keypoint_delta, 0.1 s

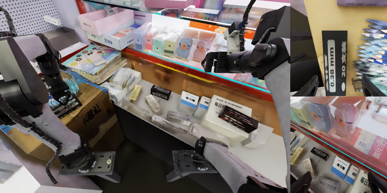R 273 249 380, -1 57 82, 100 0 2, 93. L -381 416 334, -18 97 -17, -74 -2 67, 71. Camera 624, 1 76 65, 100 -1 0

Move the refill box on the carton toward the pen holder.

L497537495504501495497500501
